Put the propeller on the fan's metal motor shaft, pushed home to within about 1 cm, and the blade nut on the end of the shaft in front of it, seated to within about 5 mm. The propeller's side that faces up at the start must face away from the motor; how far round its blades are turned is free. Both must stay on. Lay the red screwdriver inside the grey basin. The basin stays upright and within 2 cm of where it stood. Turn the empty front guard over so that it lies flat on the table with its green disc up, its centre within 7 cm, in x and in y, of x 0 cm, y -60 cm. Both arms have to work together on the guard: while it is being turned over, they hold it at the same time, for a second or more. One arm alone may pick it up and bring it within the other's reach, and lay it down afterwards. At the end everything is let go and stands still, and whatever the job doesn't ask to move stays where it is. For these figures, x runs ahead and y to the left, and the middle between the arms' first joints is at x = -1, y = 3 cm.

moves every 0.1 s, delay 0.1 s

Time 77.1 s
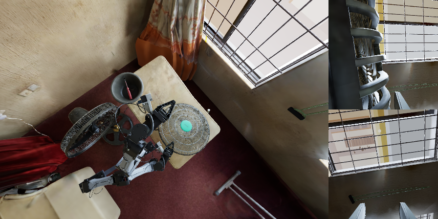C579 R511639284572493569504401485041 L518759237547482586489402485032

L500504500
L501504500
L501504500
L500504500
L500503500
L501504500
L501504500
L500503500
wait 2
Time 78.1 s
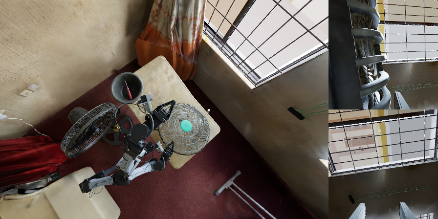C579 R511639284572493569504401485041 L518760237547482586489402486032

hold
L500505499499500501500
L499510498497500503500
L498520497493501506511
L497526495490501507511
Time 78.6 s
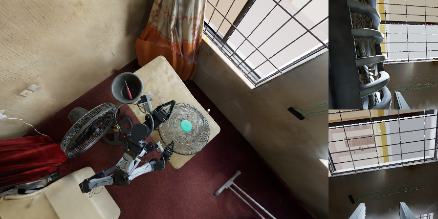C579 R511639284572493569504401485041 L518764237548485587493401487034

L497515494488502505518
L499496493487503501513
L501482492486504499520
L503472492486505497514
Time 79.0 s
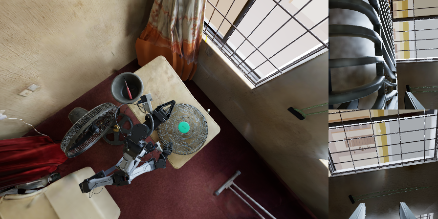C579 R511639284572493569504401485041 L516784237549508587514401502058

L505472491485506498517
L505481491484506499511
L505483491484506499514
L505486491484506500509
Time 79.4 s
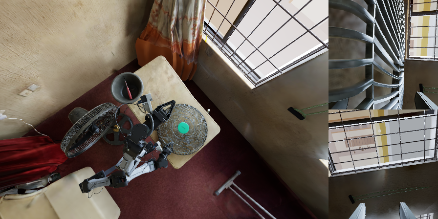C579 R511639284572493569504401485041 L516786235551528581523404518081

L506489489483506502507
L505495488482505503500
L503498484483504503500
L500502481483504503500
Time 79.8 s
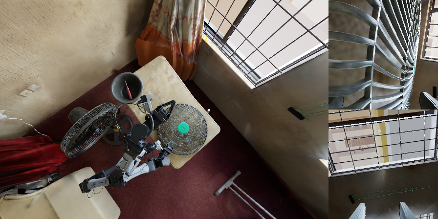C579 R511639284572493569504401485041 L515787235549546574532411533089

L496501475486503502500
L493499470488503502500
L490492466492503503500
L488485464496504503500
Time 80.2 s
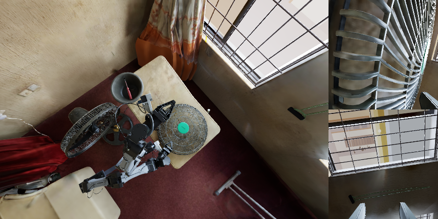C579 R511639284572493569504401485041 L513788232548555568535417543090

L493471458501507505500
L498458453504510507500
L501453460506510506500
L502451469507508503500
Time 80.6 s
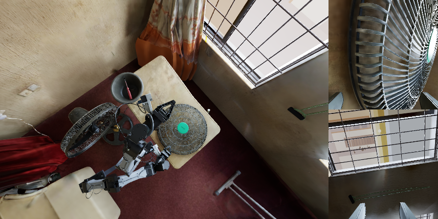C579 R511639284572493569504401485041 L508787224545562564545422544090

L500461482506505501500
L498473490504502501500
L498479491503501500500
L499478492503500499500
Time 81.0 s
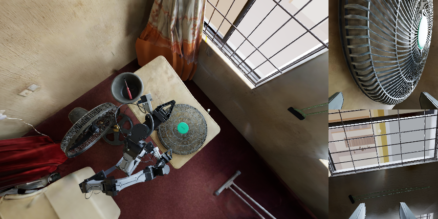C579 R511639284572493569504401485041 L509780218547562563551423538090

L500477492503500498500
L500477491503500498500
L501478492502501498500
L501483493
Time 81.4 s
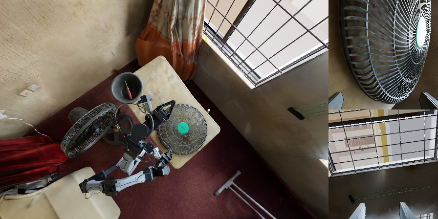C579 R511639284572493569504401485041 L509778217548561564551422536090

L499493497
L498503500
L498507500
L499506500
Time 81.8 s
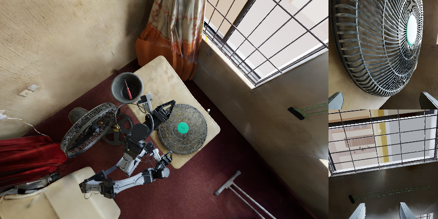C579 R511639284572493569504401485041 L509773216549559564550421535090

L500504501
L500504501
L500504500
L500504500
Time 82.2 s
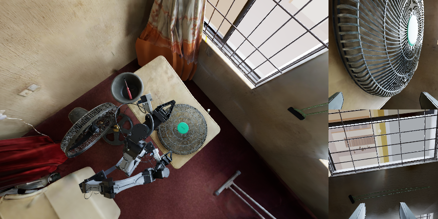C579 R511639284572493569504401485041 L509774216549559564550421535090

L500504500
L500504501
L500503500
L500503500
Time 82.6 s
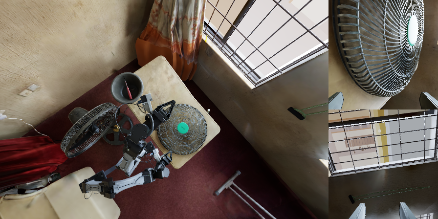C579 R511639284572493569504401485041 L509774216549559564550421535090

L500503500
L500503500
L500503500
L500503500
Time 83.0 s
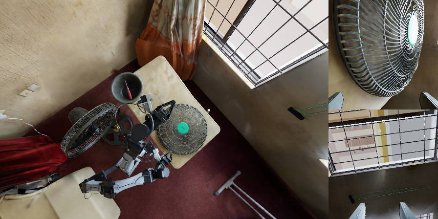C579 R511639284572493569504401485041 L509774216549559564550421535090

L500503500
L500503500
L501502500
hold
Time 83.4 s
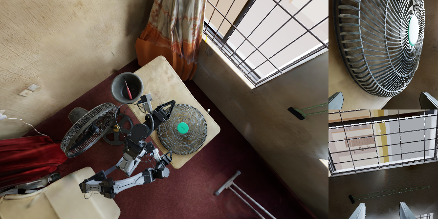C579 R511639284572493569504401485041 L509774216549560564551421535090

done
